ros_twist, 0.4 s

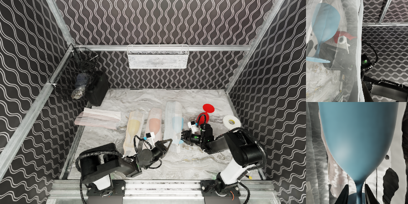R 288 -111 51, 36 85 -39, -4 -41 -91, 27. L 204 -37 160, 66 -75 -4, 1 -4 100, 3. Camera -120 56 908, 63 0 -78, 0 -100 0

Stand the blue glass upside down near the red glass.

right_twist: {linear: {x: 0.000, y: 0.000, z: 0.000}, angular: {x: 0.00, y: 0.00, z: 0.00}}
right_gripper: {position: 0.027}
left_twist: {linear: {x: 0.000, y: 0.000, z: 0.000}, angular: {x: 0.00, y: 0.00, z: 0.00}}
left_gripper: {position: 0.000}
